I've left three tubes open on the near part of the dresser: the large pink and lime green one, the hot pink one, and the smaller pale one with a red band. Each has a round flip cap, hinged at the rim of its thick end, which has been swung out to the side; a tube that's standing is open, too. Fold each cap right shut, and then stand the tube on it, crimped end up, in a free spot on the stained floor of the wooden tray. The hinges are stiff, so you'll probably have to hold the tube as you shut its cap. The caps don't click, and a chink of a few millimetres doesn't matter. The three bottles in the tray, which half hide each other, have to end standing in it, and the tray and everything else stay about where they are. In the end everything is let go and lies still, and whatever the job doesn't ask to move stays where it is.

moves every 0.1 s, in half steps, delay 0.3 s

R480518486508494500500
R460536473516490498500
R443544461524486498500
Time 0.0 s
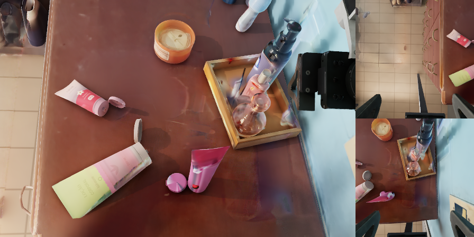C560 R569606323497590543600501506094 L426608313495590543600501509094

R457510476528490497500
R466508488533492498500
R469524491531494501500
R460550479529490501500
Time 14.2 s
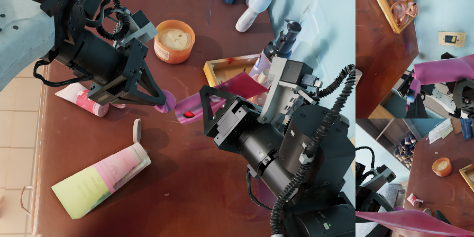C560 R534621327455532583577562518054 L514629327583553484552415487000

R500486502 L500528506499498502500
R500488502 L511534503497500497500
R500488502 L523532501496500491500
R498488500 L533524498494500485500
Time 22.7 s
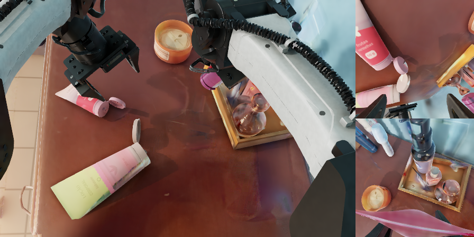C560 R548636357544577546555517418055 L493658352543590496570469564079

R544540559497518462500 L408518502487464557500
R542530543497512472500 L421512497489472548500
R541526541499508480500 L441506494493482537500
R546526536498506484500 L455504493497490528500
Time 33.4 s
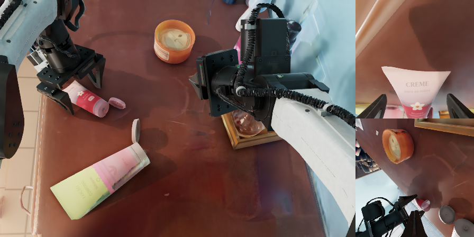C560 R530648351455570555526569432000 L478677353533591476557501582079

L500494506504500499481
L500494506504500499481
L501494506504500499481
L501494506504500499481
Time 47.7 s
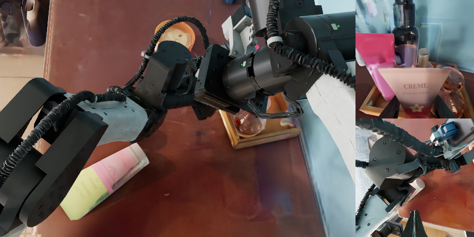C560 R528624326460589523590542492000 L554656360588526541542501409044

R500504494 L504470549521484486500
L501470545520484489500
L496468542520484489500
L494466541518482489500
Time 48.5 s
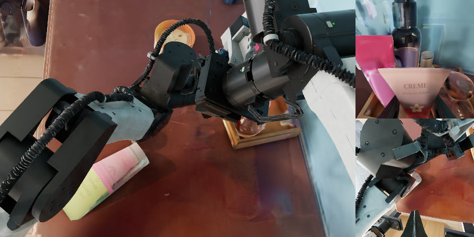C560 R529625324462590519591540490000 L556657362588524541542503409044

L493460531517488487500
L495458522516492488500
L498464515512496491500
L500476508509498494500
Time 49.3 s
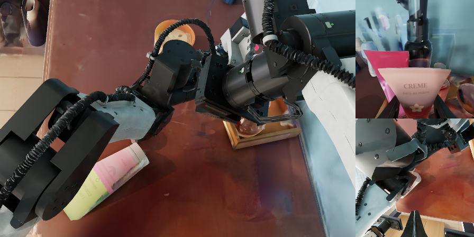C560 R529626323462591518591540490000 L556653367585517549548509413044

L499506496
L500506498
L500506498
L499506496
L499506496
L500506498
L500506498
L501520498
L501532498
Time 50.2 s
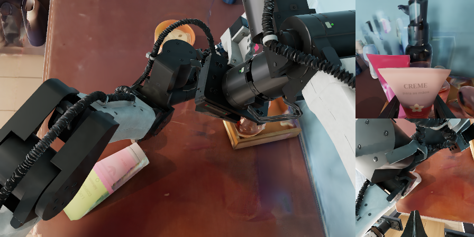C560 R529626324462591518591540490000 L556652367586515549549509413044

L501532498
L500534500
L498528500
L498522500
L498516500
L500514500
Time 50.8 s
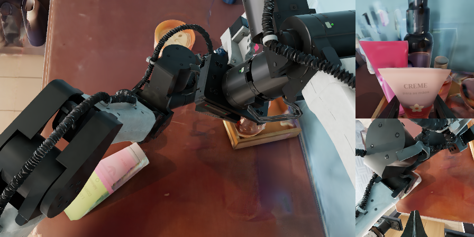C560 R529626324462591518591540490000 L556657367585517549548508413044

L500514500
L500518500
L500520498
L500516500
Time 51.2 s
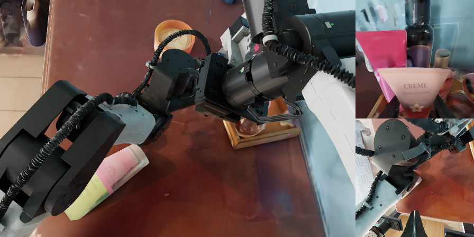C560 R529626324462590518591541490000 L556660367585517549548508413044

L498510500
L500504500
hold
hold
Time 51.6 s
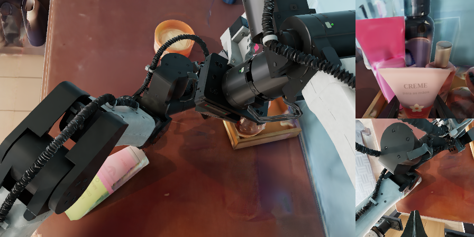C560 R529626324462590518591541490000 L556662367585517549548508413044

hold
hold
hold
hold
hold
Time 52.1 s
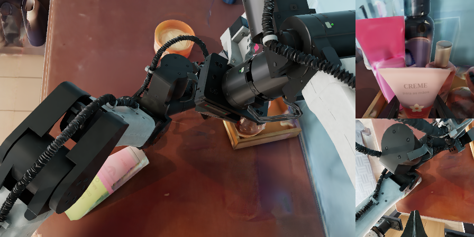C560 R529626324462590518591541490000 L556662367585517549549509413044

hold
hold
hold
hold
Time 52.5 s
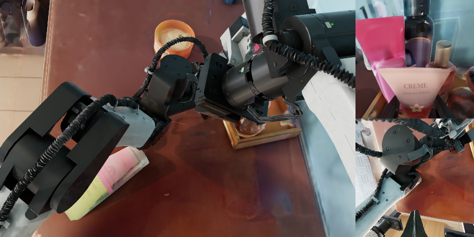C560 R529626324462590518591541490000 L556662367585516549549509413044

L498502499500500500530
L498502499500500500530
L498504499498500500519
L498508499
L498508499
L498508499
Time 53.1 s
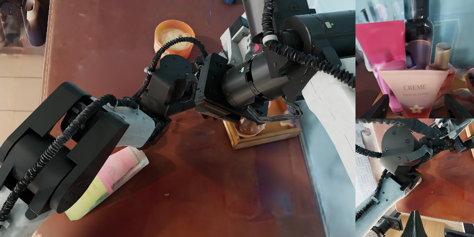C560 R529626324462590518591541490000 L556662367586515550549510413073

L491486498
L486464495
L470448487
L456428480
L446408472505500497500
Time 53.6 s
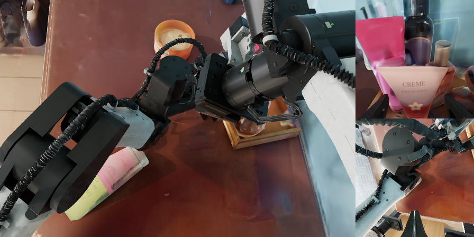C560 R529626324462590518591541490000 L555664366585517549549508413074

L442404467509502494500
L438410460506502499517
L434416459504502501517
L442418465507502502509
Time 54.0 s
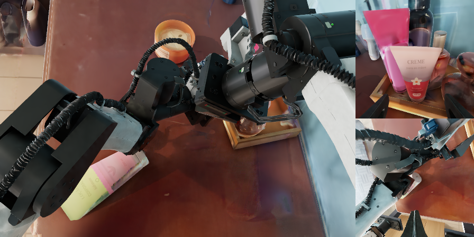C560 R529626324462590518591541490000 L548662363584521550550506414074

L439426463504500507500
L436442456499500513500
L430458449496500516500
L429466446494500516500
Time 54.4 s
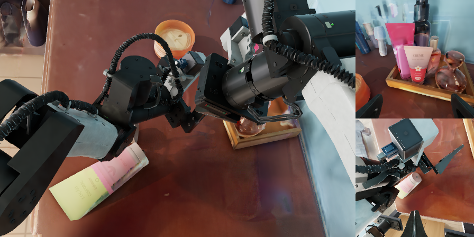C560 R529626324462590518591541490000 L536654357582522553553506415090

L428474444494500516500
L431482439492502516500
R489508513499490494500 L434486434490502517500
R478516526495480489500 L436490431490502517500
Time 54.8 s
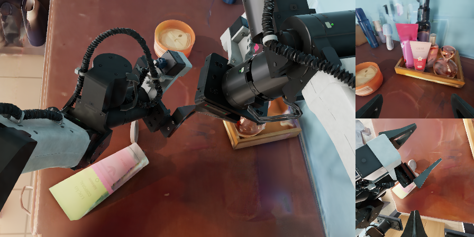C560 R529626324462590518591541490000 L524651349578530554555505417090

R470524538494474485500 L437496429490502517500
R465530542491468482500 L439504427489502515500
R469534534491468480500 L440510424489504515500
R471532532493468479500 L442512424489504515500
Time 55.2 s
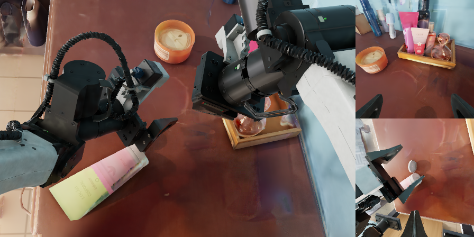C560 R527627326462591516592539495000 L514650341575537554557505418090

R473538525491466480500 L443514421489504515500
R473544523490466478500 L447516418489504513500
R473548523488466478500 L449522418489504513500
R472552519488464478500 L451528419486504512500
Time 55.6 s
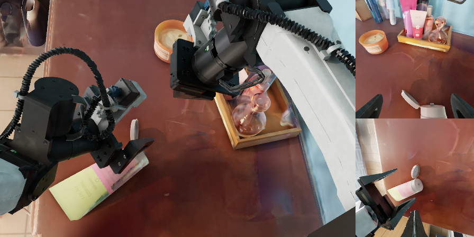C560 R520632333465594508594534508000 L504653331571546554559504419090

R473554517488464478500 L453532419486504512500
R474556513488464478500 L455534418486506512500
R471564509486462477500 L472522439490508509500
R473566507486462477500 L488510460493508506500
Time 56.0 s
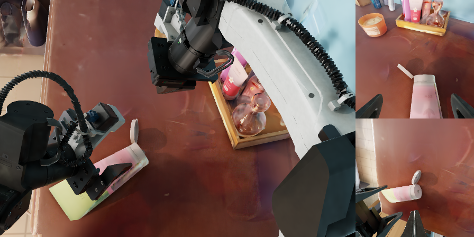C560 R514639339471596499593528523000 L495657321567552553561502421090

R478566501485466479500 L501500477497508503500
R492546494487476483500 L501496481498508500500
R498538490490480484500 L502494483500508500500
R498532490490482484500 L502494483500508500500
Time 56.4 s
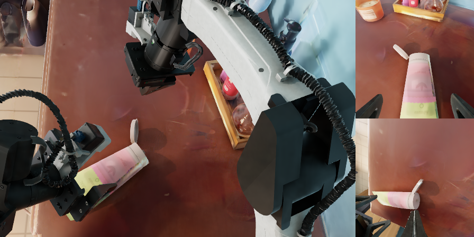C560 R507647343478597491589523539000 L491661314564557551561501421090

R494534493490482484500 L502494485500506500500
R494540491488482484500 L501498489
R499538488488486484500 L500502494
R503532487488488486500
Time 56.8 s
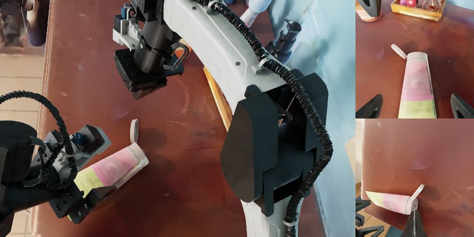C560 R505652344483598488586521547000 L491660313565557550560501420090

R503528489490488486500
R501528489490488486500
R501528487490488486500
R505526486488492486500
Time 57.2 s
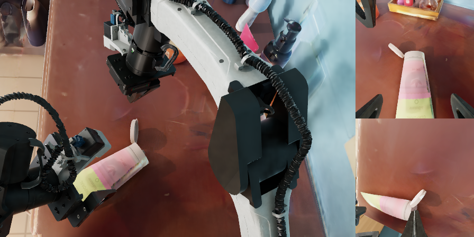C560 R503656344486598485583520553000 L491661311566558548559501419090

R509520485491494488500
R509516485491496488500
R511514485491496488500
R511514485491498488500
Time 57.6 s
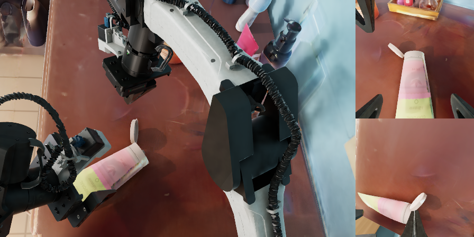C560 R501658345487598483581520555000 L491661311566558548559501419090

R509514485491498488500
R509514487491498490500
R506510490494498493500
R504504493
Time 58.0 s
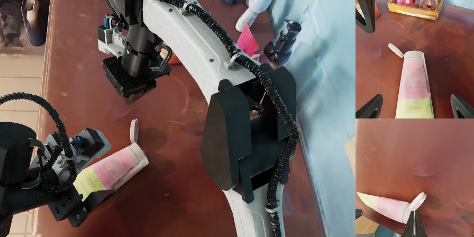C560 R502658344489598482581519556000 L491661311566558548559501419090

hold
hold
hold
hold
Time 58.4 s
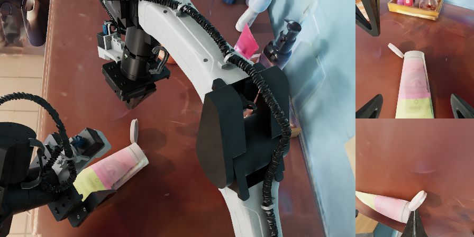C560 R502660343492598479581518556000 L491661311566558548559501419090

R484514496 L507518511
R471530491 L513536517
R473530492 L513534517
R474542496 L513530519
R480548503 L516518525510496498500
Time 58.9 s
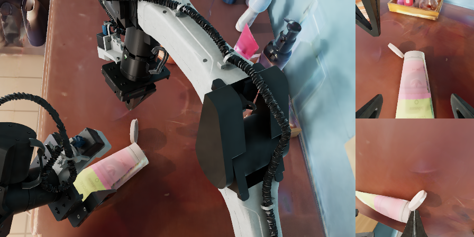C560 R501660342493598479580518557000 L491663312566559547559500419090

R483554504500508502500 L518524524508496498500
R485544506500506502500 L511518520506496500500
R487540507502506501500 L509510520508494500500
R491536506502506501500 L509506518510494500500
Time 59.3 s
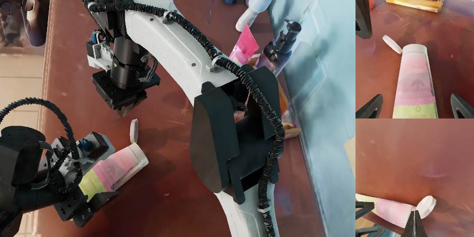C560 R499665340494597479579518559000 L493670313566560546558498419090

R497536505500506502500 L508514515506494500500
R497534505502506501500 L505518513504494501500
R498534507502506501500 L505514513504494501500
R498534507502506501500 L507514513504494499500
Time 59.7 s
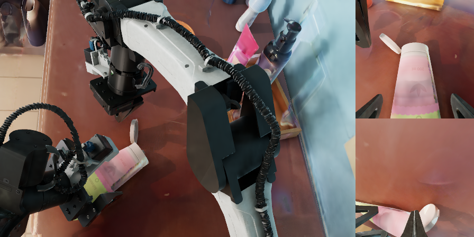C560 R498668340494597479579518559000 L494672314566559547559499419090

R496530509502506501500 L507514513504496499500
R498524507502506501500 L505510511504496501500
R498522507500506502500 L503502512504496501500
R499520504500506502500 L502498510504496501500
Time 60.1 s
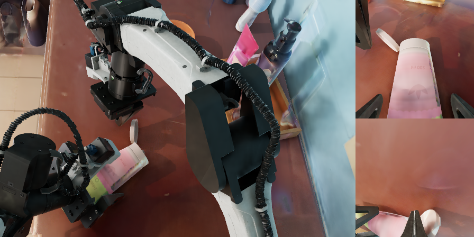C560 R498671340494598479579518559000 L494675314566558548559499419090

R499518504500506502500 L502500508
R499518504500506500500 L502500508
R499516504500506500500 L502500508
R499512504500506500500 L501502506
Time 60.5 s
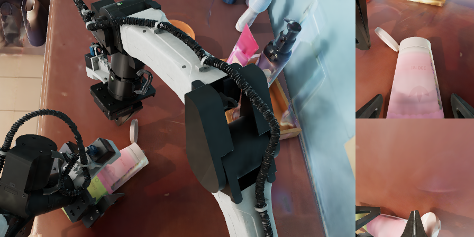C560 R498672340494598479579518559000 L495675315566558548559500419090

R500510502 L499502504
R500508502 L499502504
R502504501
hold
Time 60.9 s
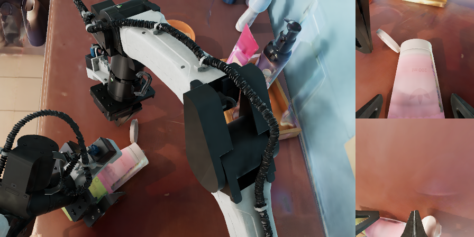C560 R497673341493598480580518558000 L495675315565558549560501420090

hold
hold
hold
R500498498500500502490 L502498500500500500490
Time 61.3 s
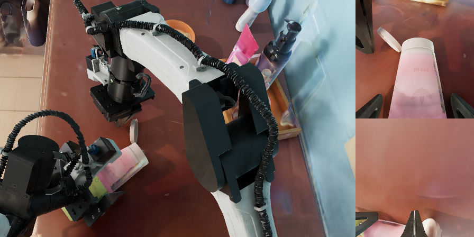C560 R497674341493598480580517557000 L495676315564558550561501420090

L502498500500500500490
L500498502502500500481
R497492503 L500498502502500500481
R497492503 L500498500500500500481
R497492503 L500500500500500500481
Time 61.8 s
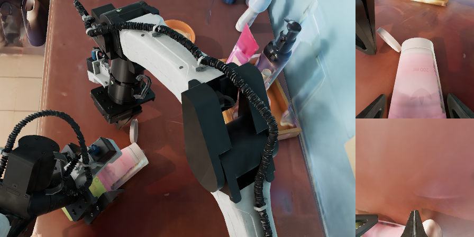C560 R498675340494598479581517557000 L495676315564558550561501420078

R496492501 L500500500500500500481
R496492501 L500500500500500500481
R498492500 L500500500500500500481
R498492500 L500500500500500500490
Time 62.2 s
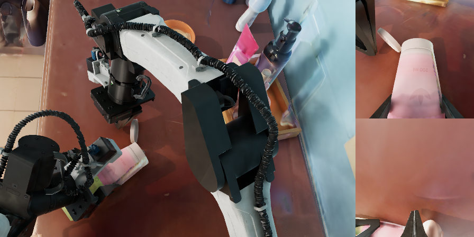C560 R497675340493598479580518557000 L495675316564558550561501420055

R498492500 L500500500500500500490
R513490501 L500502500500500500490
R527486500 L500504500
R538484497 L500504500
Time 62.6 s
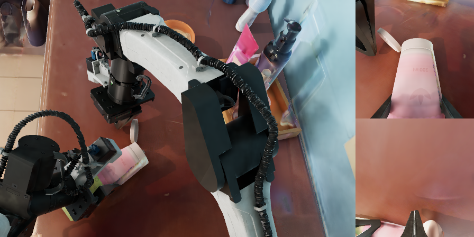C560 R497675340493598479580518557000 L495675316564558550561501420055

R545476499
R551474500
R557480498 L496504501
R560484493501496496500 L496502501
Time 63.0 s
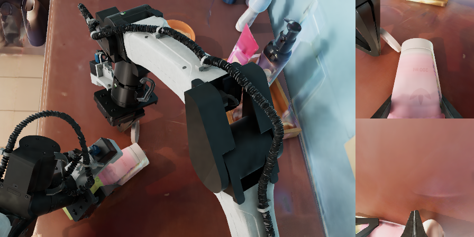C560 R499675339492597478581519556000 L495676315565558550560501420055

R561488489500496494500 L496502501
R559488479500496492500
R555490472500496492500
R542490477500496492500
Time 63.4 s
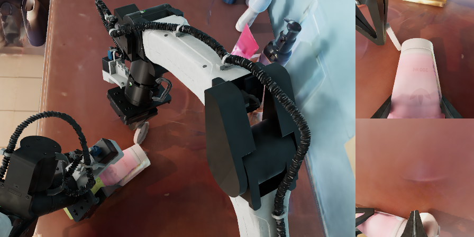C560 R505673339489597480581520555000 L496676315565557549560501420055

R531492484500496492500
R524494490498496492500
R524496490498496492500
R524496490498496492500
